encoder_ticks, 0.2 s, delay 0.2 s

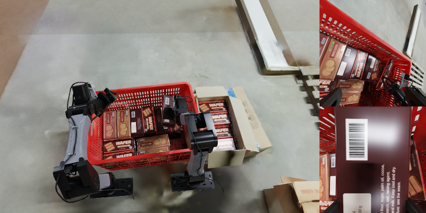R joints 4 107 45 5 -15 17, 390 -126 301, 51 30 -80, -5 -92 -38, 77. L joints 8 81 69 -39 28 -34, 379 177 522, 61 -38 -70, 30 -71 64, 92. Camera -86 -44 1294, 47 -2 -88, -7 -100 -1
2089,3260,2562,2107,1875,2237,77,2141,2971,2831,1607,2365,1660,92

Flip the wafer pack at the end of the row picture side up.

2101,3202,2587,2139,1548,2621,71,2128,3093,2590,2192,2633,1114,92
